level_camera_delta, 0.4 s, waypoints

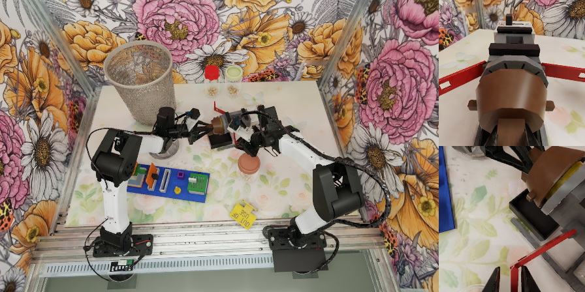R 77 817 490, -61 74 29, 43 1 90, 22. L -42 834 577, 93 23 28, 29 0 -96, 22. Camera 937, 0 86 51, 100 0 0

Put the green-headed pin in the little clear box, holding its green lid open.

R509480491494506495522 L469502480496487503489
